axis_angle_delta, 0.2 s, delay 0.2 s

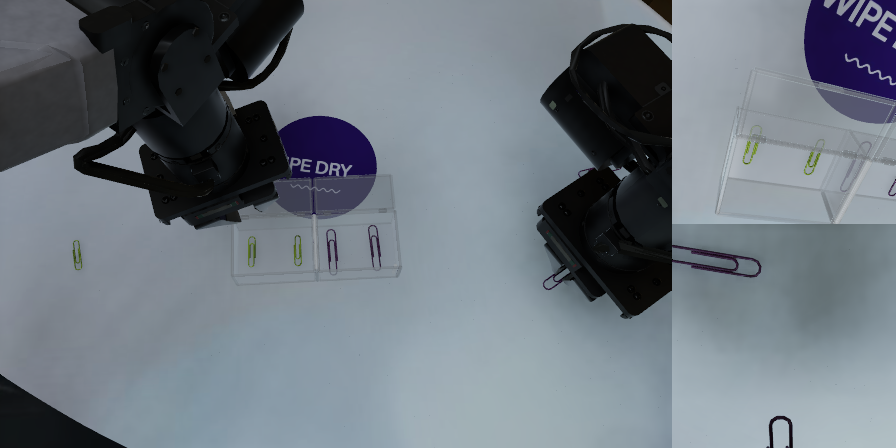R 194 -194 74, 3 2 -100, -86 -52 -3, 9. L 258 86 94, 0 -13 -99, 30 -95 12, 21. Camera 55 18 567, 36 -2 -93, -4 -100 0

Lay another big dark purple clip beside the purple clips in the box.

right position: 0.3 3.8 2.7; rotation: -0.26 0.48 0.84 5.0; gripper: 0.4
left position: 1.5 2.8 0.8; rotation: 0.22 0.14 0.97 13.2; gripper: 2.2
